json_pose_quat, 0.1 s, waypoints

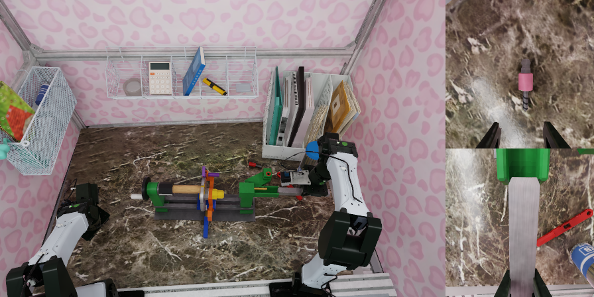R 290 -342 159, 0 21 -98, 100 -9 -2, 20. L 241 401 57, 17 34 -92, 84 -54 -5, 42. Camera -88 -45 979, 57 -3 -82, -5 -100 0
{"right": {"position": [0.290, -0.342, 0.159], "rotation": [0.076, -0.735, -0.670, -0.071], "gripper": 0.020}, "left": {"position": [0.241, 0.401, 0.057], "rotation": [0.113, -0.863, -0.466, -0.158], "gripper": 0.042}}

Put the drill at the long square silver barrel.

{"right": {"position": [0.290, -0.332, 0.161], "rotation": [0.068, -0.735, -0.671, -0.072], "gripper": 0.000}, "left": {"position": [0.253, 0.412, 0.058], "rotation": [0.094, -0.860, -0.471, -0.171], "gripper": 0.043}}
